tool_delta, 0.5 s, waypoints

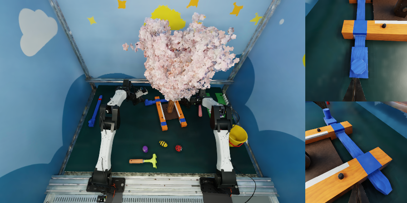R 226 853 709, -84 44 32, 36 0 93, 0. L -66 825 692, 71 67 24, 28 4 -96, 0. Camera 870, 1 77 64, 100 -1 0

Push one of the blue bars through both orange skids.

R510489509502500498500 L498505533498497496500
